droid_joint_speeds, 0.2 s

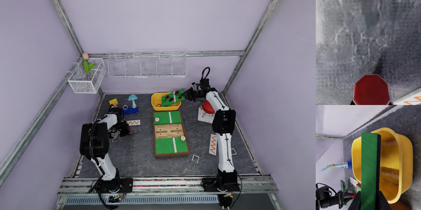R joints 3 144 133 -41 -51 34, 589 -145 135, 35 79 -50, -3 -52 -85, 18. L joints 2 104 63 -44 17 -108, 328 265 19, 9 -30 -95, 94 33 -2, 20. Camera -118 54 877, 64 0 -77, -1 -100 -1

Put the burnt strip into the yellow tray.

[0.00, 0.05, -0.02, 0.02, 0.01, -0.05, 1.00, 0.00, -0.01, -0.01, 0.00, 0.00, 0.00, 1.00]
